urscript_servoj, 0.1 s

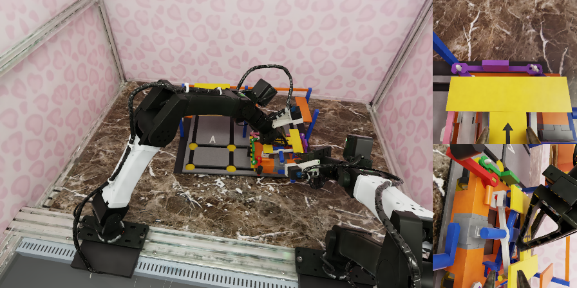R joints -3 53 20 -5 -40 -103, 266 -205 126, 62 61 -49, 52 15 84, 19. L joints -45 127 104 -24 28 29, 350 -165 109, 7 -73 -68, -100 -9 0, 30. Camera -278 -32 746, 67 10 -74, 15 -99 0
servoj([-0.0441, 0.9334, 0.3531, -0.0797, -0.6919, -1.8029]) # right
rq_move(206) # right
servoj([-0.7887, 2.2230, 1.8214, -0.4209, 0.4815, 0.5135]) # left
rq_move(175) # left

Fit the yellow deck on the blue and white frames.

rq_move(204) # right
servoj([-0.7977, 2.2491, 1.8708, -0.4933, 0.4554, 0.5444]) # left
rq_move(185) # left
